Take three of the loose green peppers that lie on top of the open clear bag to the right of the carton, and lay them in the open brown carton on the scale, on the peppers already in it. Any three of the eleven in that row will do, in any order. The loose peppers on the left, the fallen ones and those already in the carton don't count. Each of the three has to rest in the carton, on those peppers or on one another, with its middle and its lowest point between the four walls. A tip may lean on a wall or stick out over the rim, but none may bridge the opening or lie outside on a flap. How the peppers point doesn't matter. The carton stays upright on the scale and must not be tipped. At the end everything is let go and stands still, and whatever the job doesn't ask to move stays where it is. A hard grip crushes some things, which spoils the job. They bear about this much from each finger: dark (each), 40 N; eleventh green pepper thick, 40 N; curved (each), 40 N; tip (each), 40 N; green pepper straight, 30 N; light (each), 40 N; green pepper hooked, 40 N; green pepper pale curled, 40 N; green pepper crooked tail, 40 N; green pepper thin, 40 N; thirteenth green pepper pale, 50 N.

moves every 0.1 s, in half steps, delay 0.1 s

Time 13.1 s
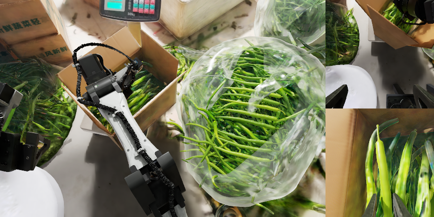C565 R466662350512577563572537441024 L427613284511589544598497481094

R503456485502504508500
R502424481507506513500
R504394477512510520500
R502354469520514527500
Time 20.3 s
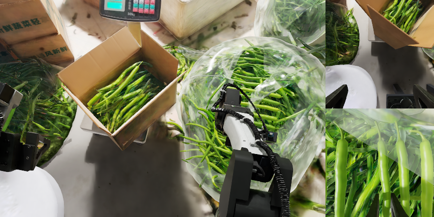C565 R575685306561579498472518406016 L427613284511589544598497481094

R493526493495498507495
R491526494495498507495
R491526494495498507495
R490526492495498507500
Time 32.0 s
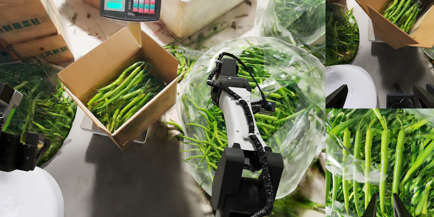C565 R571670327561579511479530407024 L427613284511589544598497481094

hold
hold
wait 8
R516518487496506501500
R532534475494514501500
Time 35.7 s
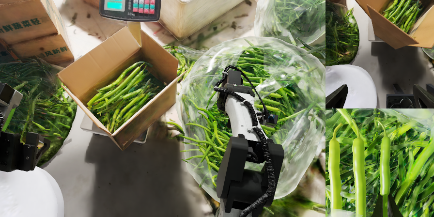C565 R578683320562578497468521408007 L427613284511589544598497481094

R495520497497500507500
R495518497497500507500
R495518497497500507500
R493500495497500507500
R491482494497500507500
R488454490497500507500
R484426489497500507500
R475388487499498506500
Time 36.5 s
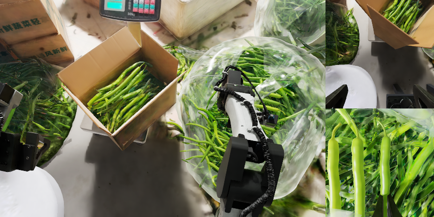C565 R578682319562579495468519407006 L427613284511589544598497481094

R470350494507494503500
R449320500515484501500
R429292504521474502500
R403280515529462504500
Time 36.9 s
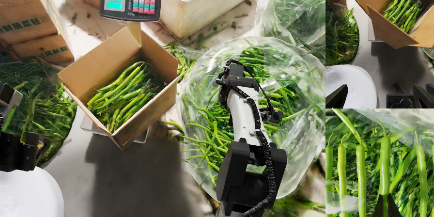C565 R575671317560580494469516406006 L427613284511589544598497481094

R390286520532452506500
R387300515530448506500
R387312515528446509500
R383320515528444509500
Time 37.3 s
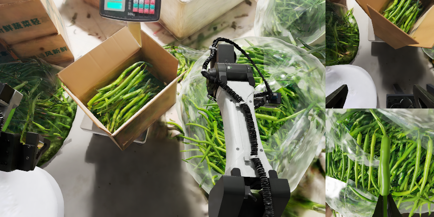C565 R560647322557581516488528405006 L427613284511589544598497481094

R375324515531444510500
R362338515531442510500
R352346515533442510500
R342368517531442510500
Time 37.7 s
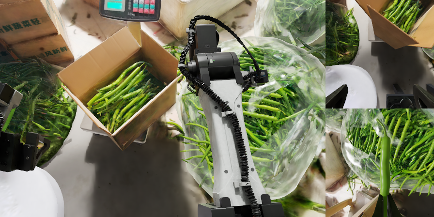C565 R540630328546580538511538408006 L427613284511589544598497481094

R338384518533442510500
R335408523531444510500
R335428529531446510500
R331432544537448513500
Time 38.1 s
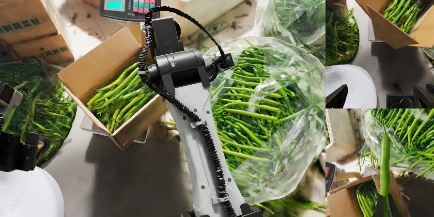C565 R516622331531579553533543416006 L427613284511589544598497481094

R327442555540450514500
R327464561536450515500
R325480564531450514500
R348512557520454508500
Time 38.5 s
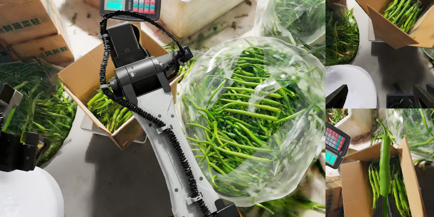C565 R491624336514576564550550429006 L427613284511589544598497481094

R371534550511460502500
R415558533501470494500
R448572525494476489500
R470568514493482485500
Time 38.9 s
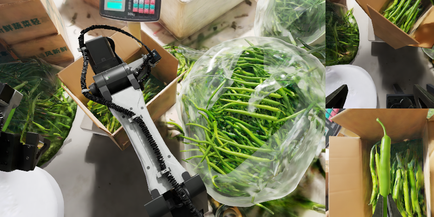C565 R476641341508579560562544435006 L427613284511589544598497481094

R478568511491486484500
R481560508493488485500
R483552506495490485500
R485522505500492488500
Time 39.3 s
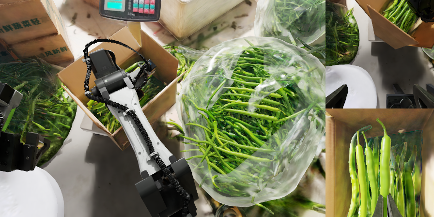C565 R475659341513585551568530433006 L427613284511589544598497481094

R485504505504492489500
R485484505507492493500
R485470507509492496500
R485468507508494498500
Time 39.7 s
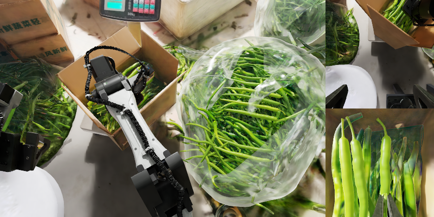C565 R475665341516586548570524433006 L427613284511589544598497481094

R485468507508494498500
R485468507508494500500
R485468505508494500500
R485470505508494500500
